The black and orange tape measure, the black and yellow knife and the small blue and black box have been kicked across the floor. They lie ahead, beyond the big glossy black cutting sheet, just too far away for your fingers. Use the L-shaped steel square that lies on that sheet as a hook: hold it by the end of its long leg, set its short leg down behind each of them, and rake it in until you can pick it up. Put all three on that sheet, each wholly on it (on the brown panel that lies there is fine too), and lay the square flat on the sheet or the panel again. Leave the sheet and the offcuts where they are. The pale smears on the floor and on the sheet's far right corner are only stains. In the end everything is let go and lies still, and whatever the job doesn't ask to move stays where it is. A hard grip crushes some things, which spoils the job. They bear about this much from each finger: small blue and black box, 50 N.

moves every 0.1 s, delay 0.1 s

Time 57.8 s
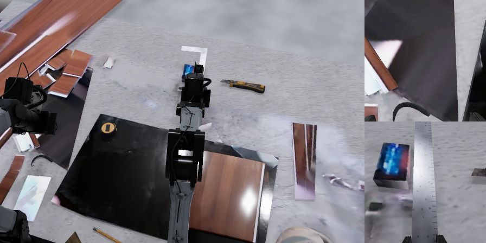C552 R518744477515554583599499483023 L391727421501589547600501495082

R500494502
R500494502
R501503502496501501490
R504512503491502502490
R504516503491502502490
R504516503493502502490
R503513502496502502490
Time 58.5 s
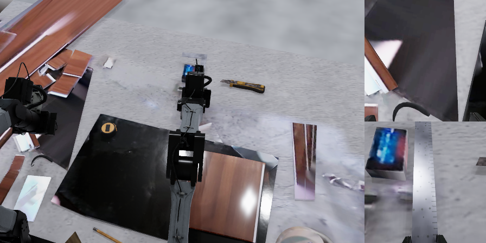C552 R518749477514564576599499483023 L391727421501589547600501495082

R502509503498502501490
R501502503
R501499502
R497492497499501502490
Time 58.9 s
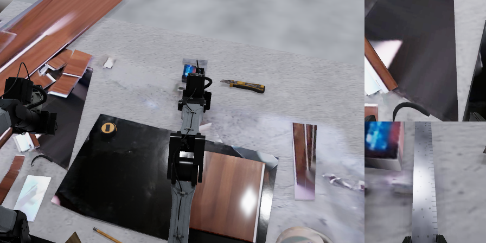C552 R519753477514566574599498483023 L391727421501589547600501495082

R494488492497501502490
R491482488497501502490
R488476485496501502490
R483477480497501501490
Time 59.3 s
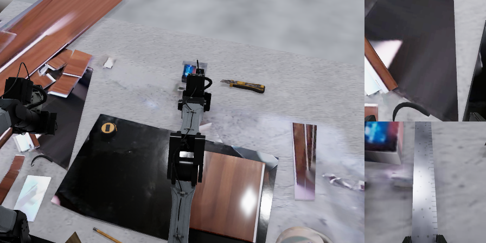C552 R518752474513570571598499482023 L391727421501589547600501495082

R478480477
R471483474
R465484472
R463484468501499500490
